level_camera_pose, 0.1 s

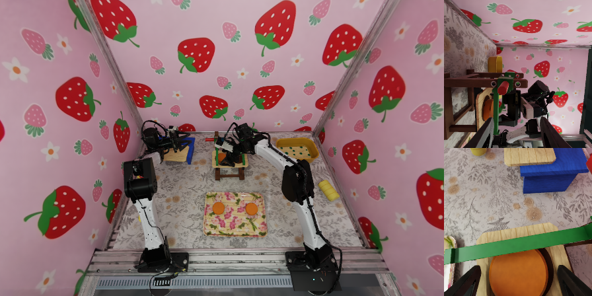R 3 762 570, -71 70 11, 15 0 99, 86. L -178 693 641, 95 1 33, 0 -100 2, 53. Camera 893, 0 77 64, 100 0 0
R501690392429570511515500599086 L456673410595501533500400502053

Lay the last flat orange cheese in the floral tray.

R500692393429570512516500599086 L456673410595501533500400502052
